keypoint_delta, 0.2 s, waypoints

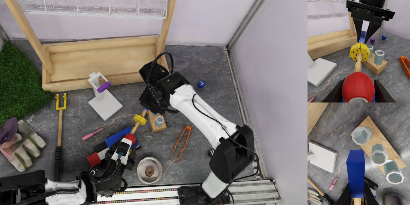R 63 729 332, -18 97 16, 87 24 -44, 17. L -6 740 194, 36 16 92, 93 5 -37, 43. Camera 865, 10 90 43, 99 -11 0

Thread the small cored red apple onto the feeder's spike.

R493500483505504470475496486 L511493517500490499512498497
